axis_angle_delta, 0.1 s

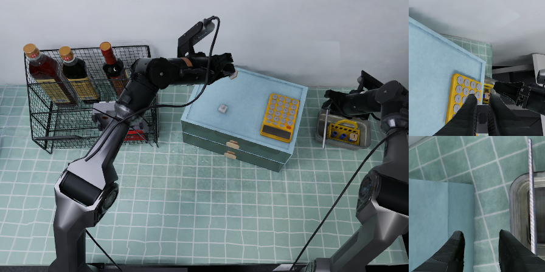R 462 -380 161, 39 27 -88, -28 -88 -39, 24. L 463 -64 334, 43 -73 -52, -11 -62 78, 6. Camera -1 1 937, 43 -1 -90, 0 -100 1

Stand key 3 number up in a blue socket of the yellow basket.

right position: 1.4 5.7 4.8; rotation: 0.80 -0.59 -0.12 12.0; gripper: 2.4
left position: 0.1 0.1 4.1; rotation: -0.93 0.37 0.04 12.5; gripper: 0.2
